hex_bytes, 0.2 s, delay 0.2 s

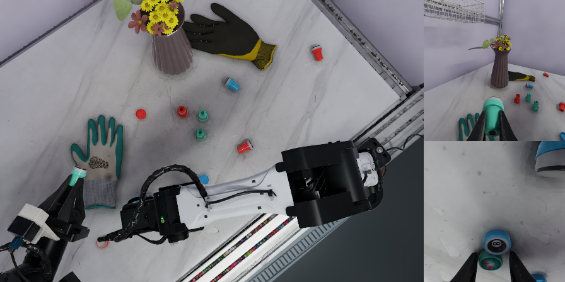R -55 759 -21, 3 100 0, -20 0 98, 38. L -254 584 25, 34 -5 94, 94 -3 -34, 17. Camera 773, 0 98 18, 100 0 0

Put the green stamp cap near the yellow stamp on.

8058087DB8027F2810DC2800800800800800800F73
